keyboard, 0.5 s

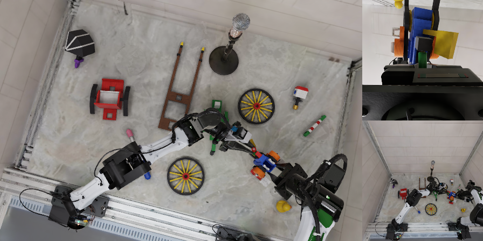R 305 989 -35, -36 86 36, 69 -1 72, 32. L 230 983 35, 85 4 -52, 51 12 85, 13. Camera 1139, 0 99 13, 100 0 0

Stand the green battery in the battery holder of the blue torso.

R> x12 L> d2 f15 s5 i1 e1 j3 x13
